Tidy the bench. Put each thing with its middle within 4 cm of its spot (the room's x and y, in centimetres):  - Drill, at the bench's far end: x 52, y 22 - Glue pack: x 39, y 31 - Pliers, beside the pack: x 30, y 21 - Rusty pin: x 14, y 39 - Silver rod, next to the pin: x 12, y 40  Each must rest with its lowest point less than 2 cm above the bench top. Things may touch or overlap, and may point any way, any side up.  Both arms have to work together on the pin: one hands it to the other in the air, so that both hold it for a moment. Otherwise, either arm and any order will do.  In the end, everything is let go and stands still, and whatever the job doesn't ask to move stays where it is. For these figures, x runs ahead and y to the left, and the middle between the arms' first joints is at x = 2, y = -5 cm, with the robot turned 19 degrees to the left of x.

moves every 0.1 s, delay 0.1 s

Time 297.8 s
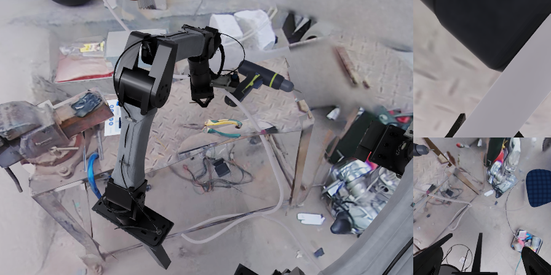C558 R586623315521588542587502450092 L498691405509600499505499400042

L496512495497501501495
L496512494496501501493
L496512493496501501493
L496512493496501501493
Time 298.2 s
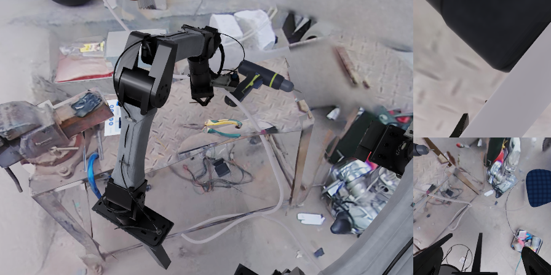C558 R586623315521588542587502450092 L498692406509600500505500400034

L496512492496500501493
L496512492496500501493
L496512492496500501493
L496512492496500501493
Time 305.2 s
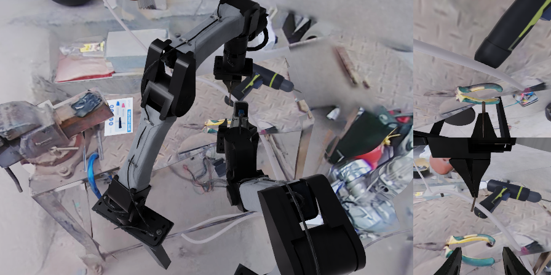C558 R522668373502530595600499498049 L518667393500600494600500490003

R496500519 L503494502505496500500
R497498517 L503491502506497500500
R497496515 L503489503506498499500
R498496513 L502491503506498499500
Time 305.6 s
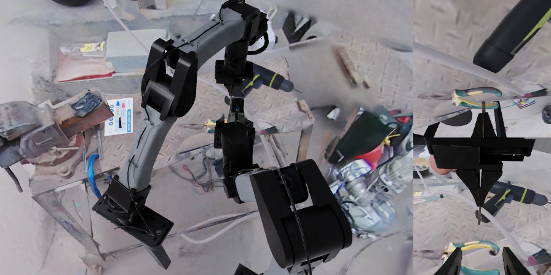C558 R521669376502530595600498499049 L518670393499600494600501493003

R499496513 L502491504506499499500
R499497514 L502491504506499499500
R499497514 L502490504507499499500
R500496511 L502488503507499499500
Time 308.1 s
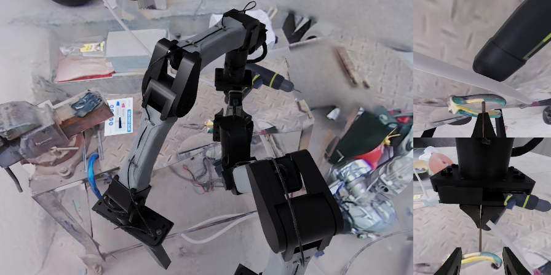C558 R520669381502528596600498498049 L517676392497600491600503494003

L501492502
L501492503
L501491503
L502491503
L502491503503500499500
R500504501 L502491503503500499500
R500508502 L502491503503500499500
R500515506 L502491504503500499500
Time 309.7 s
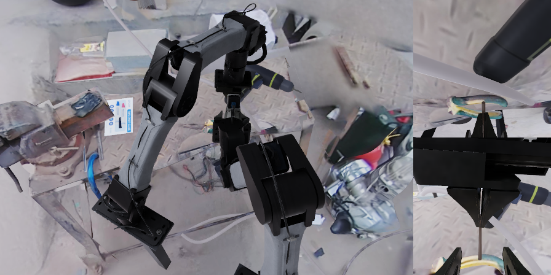C558 R520678386502529596600497498049 L517677391496599490600503494003

R497500509 L502491503503500498500
R497499507 L502491503
R498498504 L502491503
R499498502 L501491503
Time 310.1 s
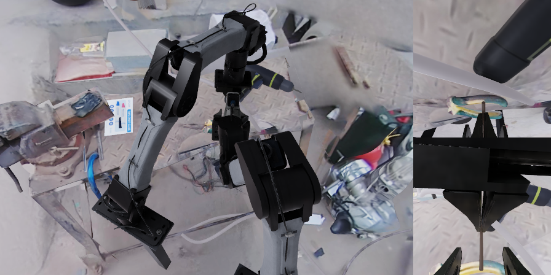C558 R520678388502529596600497498049 L517677391496599490600503494003

R499499502 L501491503
R499499501 L502491503
R499499502 L502491503
R499498502 L501491503
R499498502 L501491503
R499498502 L502491503
R499498502 L502491503
R499498502 L502491503
R499498501 L501491503
R499498502 L501491503
L501491503
L502491503
L502491503
L501491503
L502491503
L502491503
L502491503
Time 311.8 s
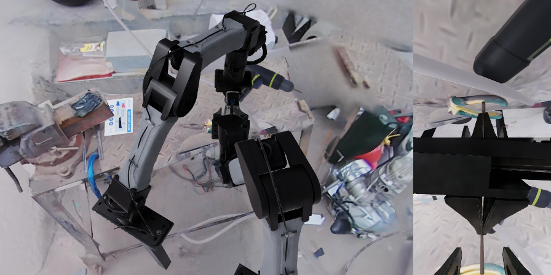C558 R520678389502528596600498498049 L517677391496599490600503494003

L502491503
R500501499500500500495 L502491503
R500501499500500500495 L502491503
R500501499500500500492 L502491503
R500501499499500500492 L502491503
R500501499499500500492 L502491503
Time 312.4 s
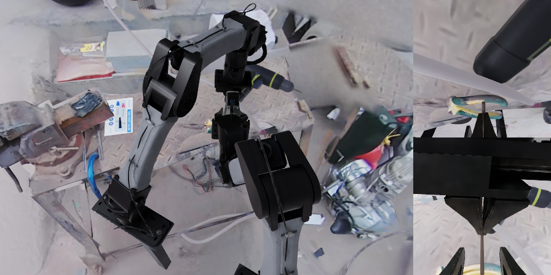C558 R520678389502528596600498498040 L517677391496599490600503494003

R500501499500500500492 L502492503
R500499500500500500492 L502492502
R500499500500500500492 L502492502
R500499500500500500492 L502492502
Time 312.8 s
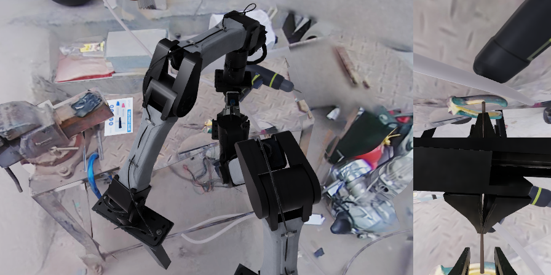C558 R520678389502529596600497498029 L517677391496599490600503494003

R500499500500500500492 L502492502
R500499500500500500492 L502492502
R500499500501500500492 L502492502
R500499500501500500492 L501492502
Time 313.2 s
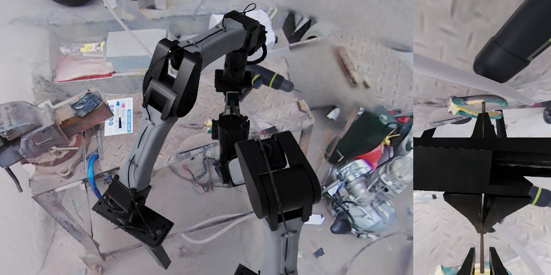C558 R520678389502529596600497498017 L517677391496599490600503494003

R500499500500500500493 L501494502
R500499500500500500495 L501496502
R500499500500500500495
R500499500501500500495
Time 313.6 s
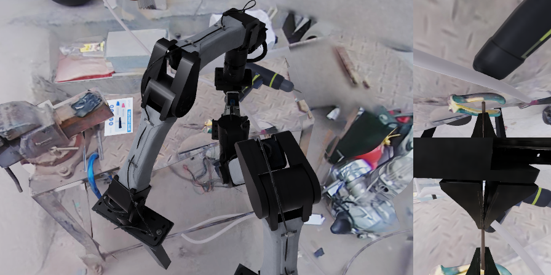C558 R520678389502529596600497498005 L518675392498600492600502494003

hold
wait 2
R499499500500499500506
R499500499
hold
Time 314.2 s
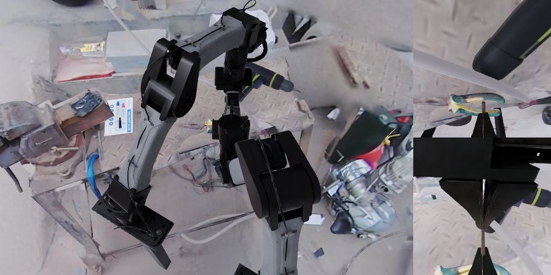C558 R520678389502528596600497498003 L518675392498600492600502494003

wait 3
L500501500500500500534
L500501500500500500534
L499502499499500501518
L499502499
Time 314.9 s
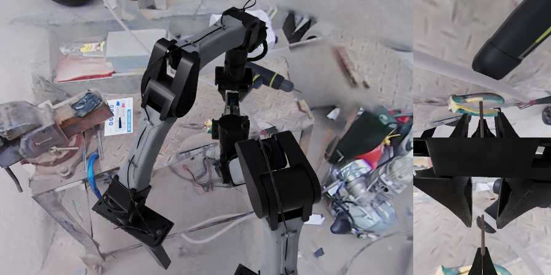C558 R519678389501528596600497499003 L518675392498600493600501494036

L499503499
L499505498
R501499498 L498499498
R501499497 L498494498
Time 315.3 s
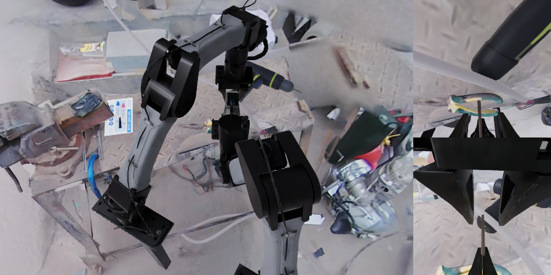C558 R519678389501528596600497500003 L518674393499600494600501494036

R501499495 L495486497499501502500
R501498494 L491482496500502503500
R501498493 L478487493502506506500
R501495493 L466491491505510508500
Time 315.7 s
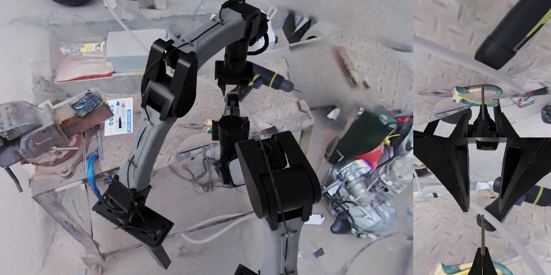C558 R519679388501529596600497500003 L517668392498600493600502494036

R501492493 L455498487506513511495
R500489492 L449507488507514513495
R501486493501501501500 L449514488505514514495
R500486492 L448518487504515516494
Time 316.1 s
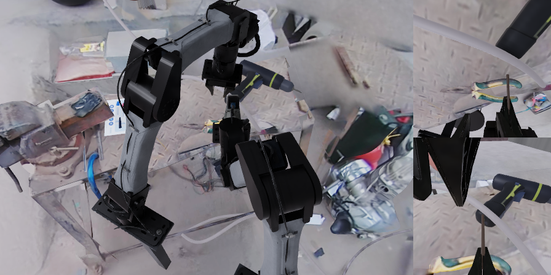C558 R520679386501530595600497500003 L507666389492600503598508484031

R500486492500501501500 L448517487504515516495
R500488491 L449516487504514515500
R499489491 L448515487504514515495
R499489491500501501500 L448515486504515515495
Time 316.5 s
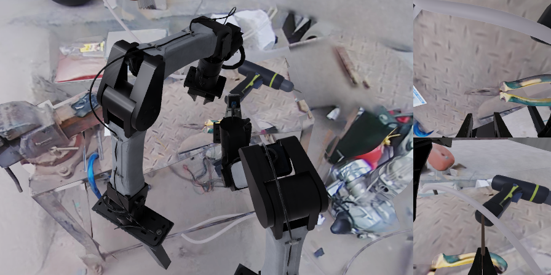C558 R520677385501531595600497500003 L492670386483598513594521471024

R499490491 L449516485503515516500
R499488492499501501500 L449516484504515516495
R499487492 L448517484504515516500
R499486493499501502500 L449516483503514515500
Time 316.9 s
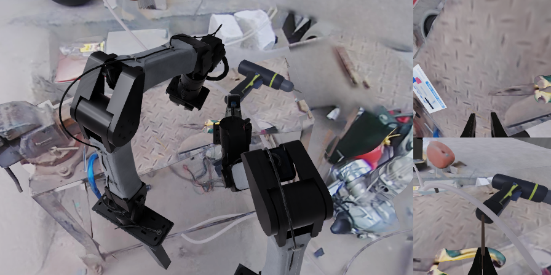C558 R520676383501534594600496500003 L480672384477594524588531463018

R499486493 L449516483504514515500
R499485493499501502500 L449518482504515515500
R498485493 L450518480503515515500
R498484494500500502500 L450519479502515515495
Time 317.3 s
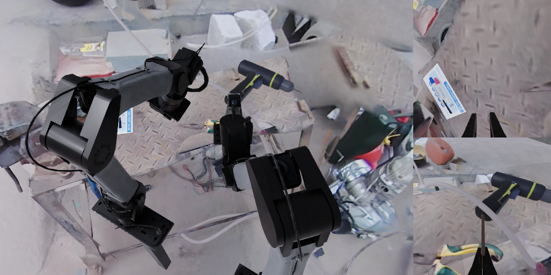C558 R520675381501538593600496500003 L467675382474589538581542458017

R497484494499500502500 L451520479502515515495
R497485495 L454521478501515515495
R497483497501500503500 L455523477500516515495
R496483499501500503500 L455525476500517514500
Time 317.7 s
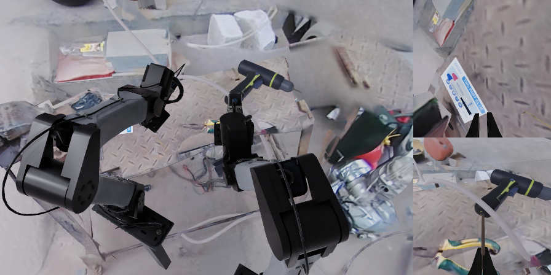C558 R521673379502542591600495500003 L451677380471579555571556457007

R496484500501500503500 L459526476498517513500
R495482502503500503500 L467528477497518512500
R495480503503500504500 L475528479496518510500
R494480503503500504500 L481529480495517508500
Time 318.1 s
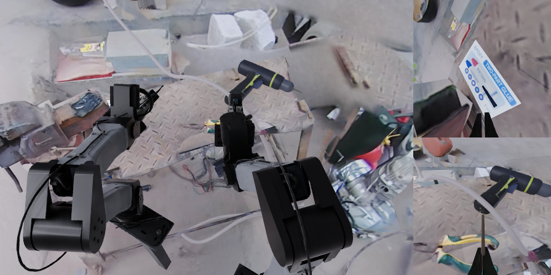C558 R521674377502545589600495500003 L435679376468569564560568457006

R494479504504500504500 L490526484494515505500
R494477505504500504500 L495525486494514503495
R494477505504500503500 L497524488495512502495
R494476505504500503500 L499523488496510501500
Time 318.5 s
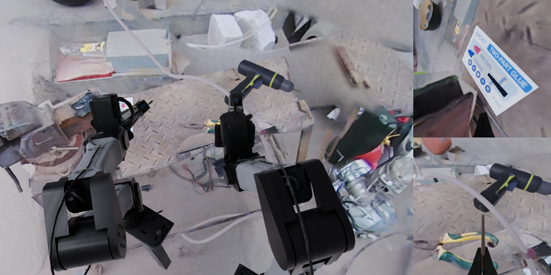C558 R521674377502546589600495500003 L429680375469567568553571454000

R494477505504500503500 L504523489495509500500
R494479505505500503500 L507521490495507499500
R494480506505500504500 L507520490495505498506
R494481505505500503500 L506519490495503498500
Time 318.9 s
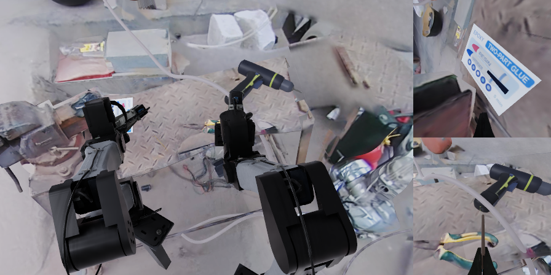C558 R521673377502547588600495500003 L428681374472566570548572451000

R494481505505500503500 L505517491495502498500
R494481505505500503500 L504514493496501499500
R494481505505500503500 L503511494497501499500
R494481505505500503500 L502509496497501499500
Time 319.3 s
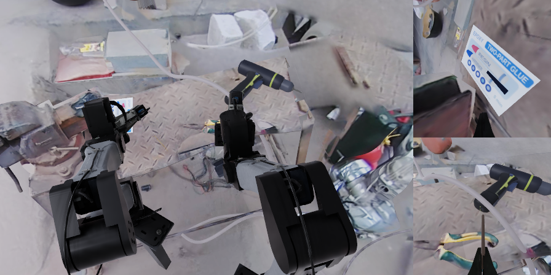C558 R521673377502547588600495500003 L428681374472566570548573451000

R495482505504500503500 L502507497
R498488504503500502500 L502508497
R499495502 L502507497
L502507498
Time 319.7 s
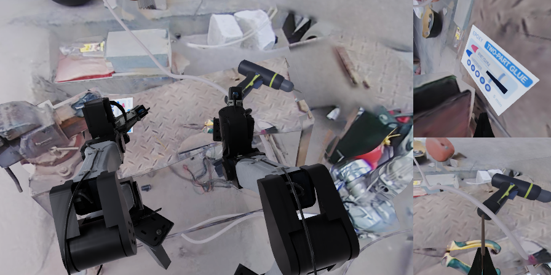C558 R520668378501543590600497500003 L428681374472566570548572450000

L502507498
L502507498
L502507498
L502507498
L502506498
L502505498
L501504498
L502504498
L501504498
L501504498
L501505498
L501504498
L501504498
L501504498
L501504498
L501504498
L501509498
L500515498497500499500
L499521499495500498500
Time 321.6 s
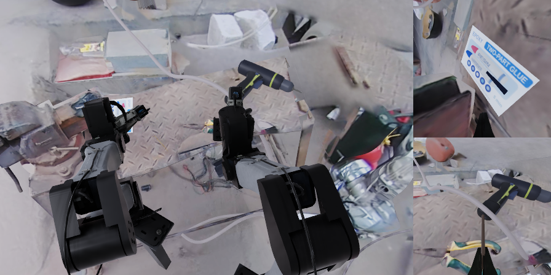C558 R520668379501543590600498500003 L428681375473566570547573450000

L498528498494500498500
L498530498494499498500
L499533495494500498500
L501532491494500498500
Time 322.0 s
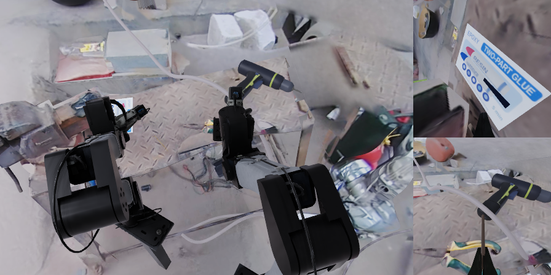C558 R520668379501543590600498500003 L427686378473568569548571449000

L502532488494500498500
L503526488495500498500
L504523487495500498500
L505522484494500498500
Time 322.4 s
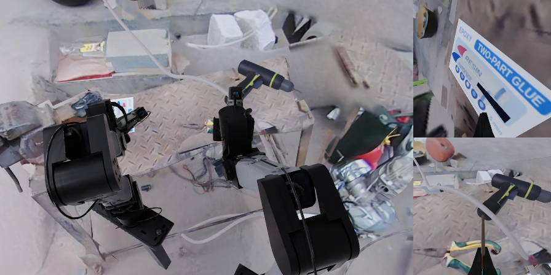C558 R520668379501543590600498500003 L426690380472567569547572449000

L505521483493500497500
L508520482493499497500
L510519482494498497500
L516518481494498498500
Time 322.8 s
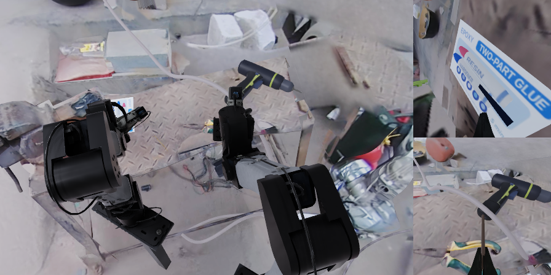C558 R520668379501543590600498500003 L426690380472567569547572449000

L522518480494498498500
L528518480494498497500
L529517481495496497500
L527516482495496498500
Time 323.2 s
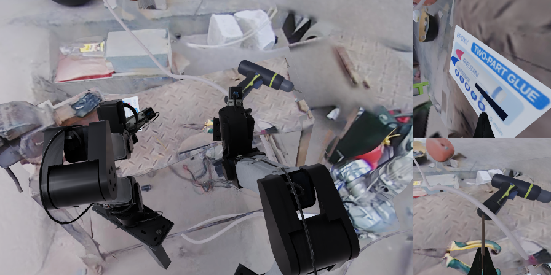C558 R520668379501543590600498500003 L433690380473567569545572448000

L523515483496494498500
L515514484496494499500
L510513485496494499500
L504513486496495499500
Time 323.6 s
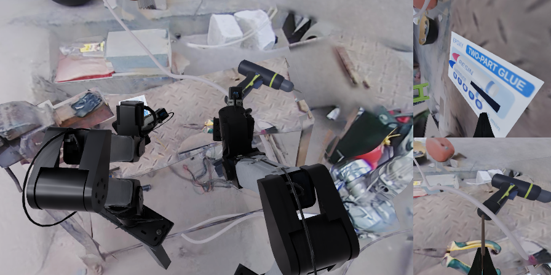C558 R520668379501543590600498500003 L441690379473566569545573448000

L502513487496497498500
L500508488495498498500
L500502488495498499500
L501490490496497498514
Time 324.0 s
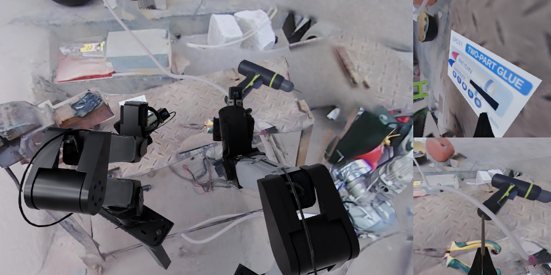C558 R520668379501543590600498500003 L442690377471568567547571448000

L501479494498496497506
L501474501499492495500
L501473508499489494500
L501478511498484492507
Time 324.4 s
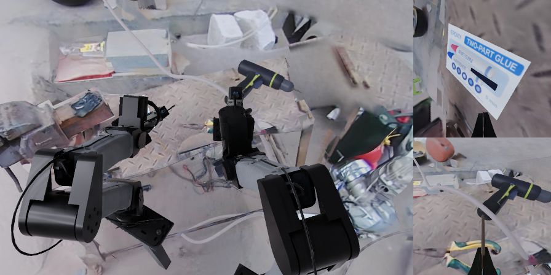C558 R520668379501543590600498500003 L442685375471574561550566444003

L500487510496480491507
L499493509495477491510
L499494509495476491507
L499493509495475491508
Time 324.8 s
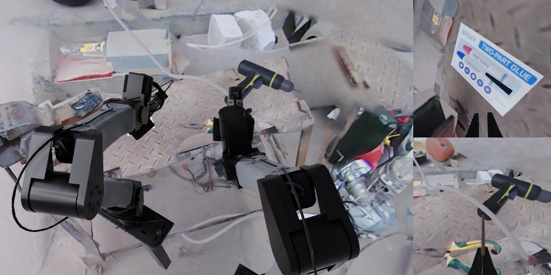C558 R520668379501543590600498500003 L443681378468582548564556447013

L500493509495475491505
L500493510495475491508
L500494510495475490506
L501496510496475489508
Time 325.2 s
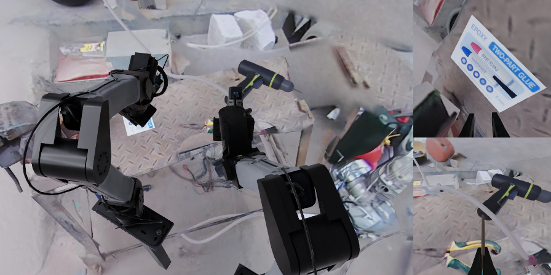C558 R520668379501543590600498500003 L444678381466589531579545458024

L502497509497475488506
L502498508497475487508
L502498508498476486506
L502498508498476486508
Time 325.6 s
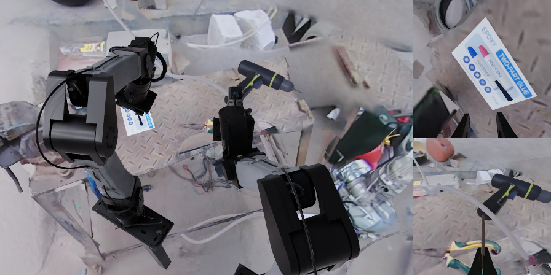C558 R520668379501543590600498500003 L445676384471594517591533474034

L503498508498476486506
L504499508497476485508
L504499508497476485506
L504499508497476485508
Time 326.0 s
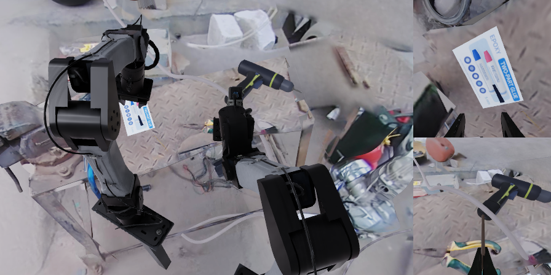C558 R520668379501543590600498500003 L445674387481598509598520495045

L505499508497476485506
L505504507497478486507
L505509506497479487500
L504516502496485490500
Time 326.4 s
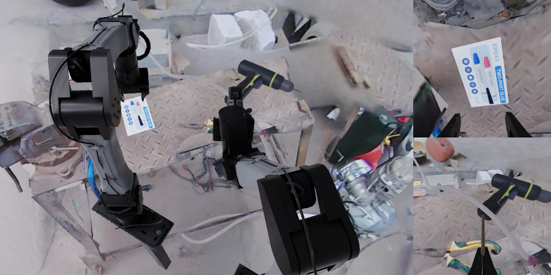C558 R520668379501543590600498500003 L446672390493600504599506516054

L503518500497489493500
L502518498497492496500
L501518498497494497500
L500518494496495498500
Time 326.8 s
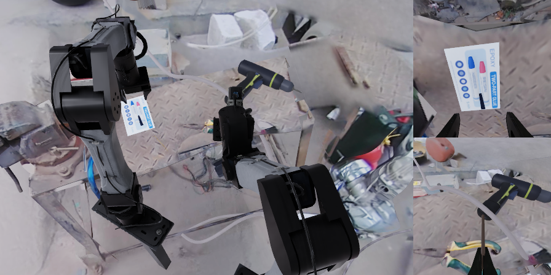C558 R520668379501543590600498500003 L448675392500600503597499526055

L499520492495496498500
L499521490495497499500
L499523489494497499500
L499522488494498499500
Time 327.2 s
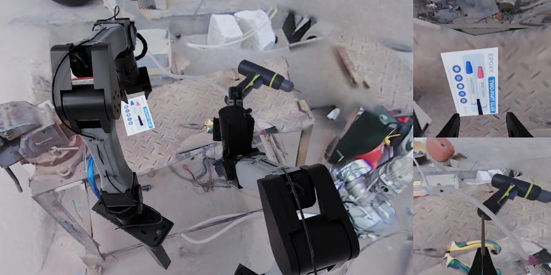C558 R520668379501543590600498500003 L448677393501600504596498527055

L499519488495498500500
L499516488495498500500
L499514488495498500500
L498512489495498500500
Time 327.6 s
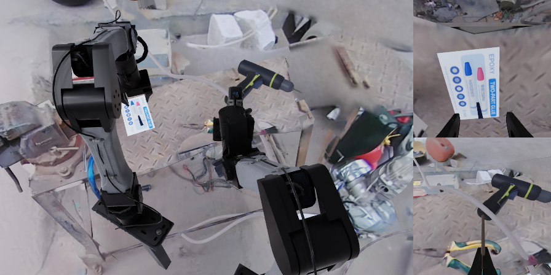C558 R520668379501543590600498500003 L448679393501600503596498527055

L498512489495498500500
L498512489495498500500
L498512489495498500500
L499512489495498500500
L499511491496498500500
L499508494497498500500
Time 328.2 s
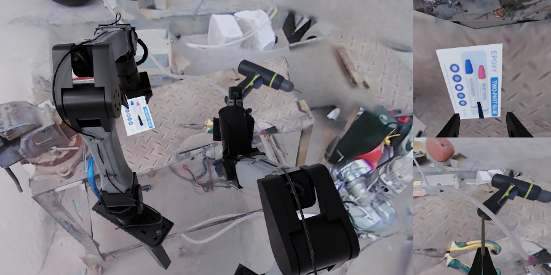C558 R520668379501543590600498500003 L448681391501600501596499528055

L499505496
L499505497
L499505497
L499505497
L499504497
L499504497
L499504497
L499504497
L499504497
L499503497
L499503497
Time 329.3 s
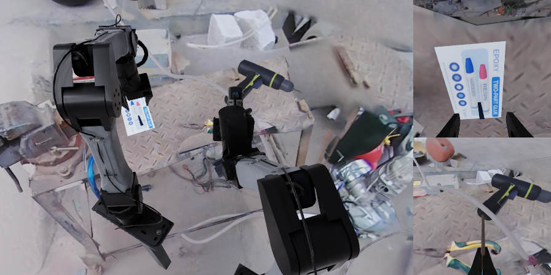C558 R520668379501543590600498500003 L448681391501600500596499529055

L499503497
L499503497
L499503497
L499503498
L499503498
L500502499
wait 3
L499505500
L497508501499499501500
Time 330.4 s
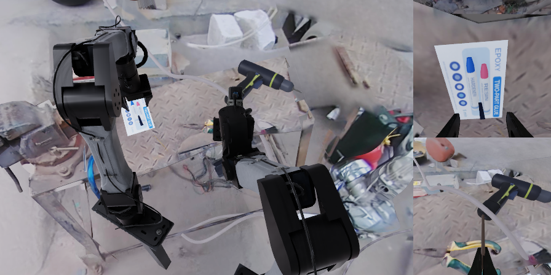C558 R520668379501543590600498500003 L447682390501600499596499529055

L496515501498498501500
L495520501498497501500
L495522500498497501500
L496520499
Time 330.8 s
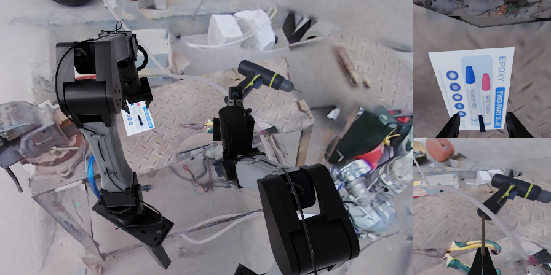C558 R520668379501543590600498500003 L447687391501600498595499531055

L497515499
L498511499
L498509498
L498510498
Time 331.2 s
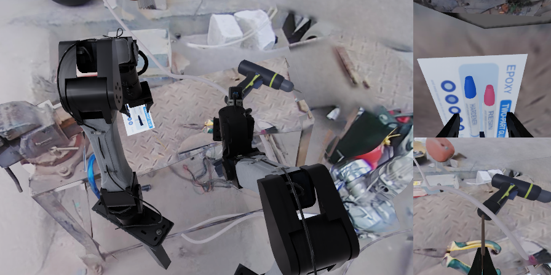C558 R520668379501543590600498500003 L446691391501600498595499532055

L498509498
L498509498
L498509498499500501460
L498509497499500501460
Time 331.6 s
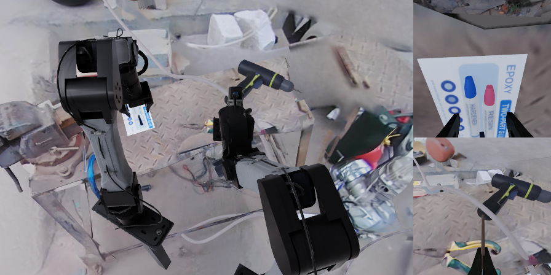C558 R520668379501543590600498500003 L446691392501600499595499532045

L499510494497500501465
L500509494497500501472
L500509494497500501472
L500509494497501501472
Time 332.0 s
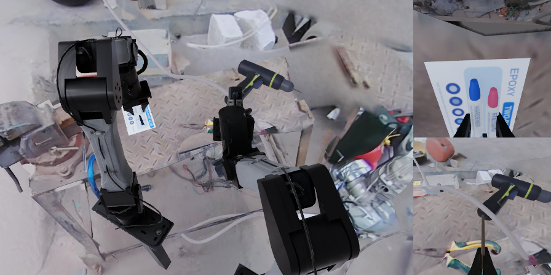C558 R520668379501543590600498500003 L446691392501600500595499532029

L499504496497501501490
L499499498497500501490
L504490504497503501490
L509480511498505501490
L521477519500510501490
L532476527504515501490
L529482523504514501490
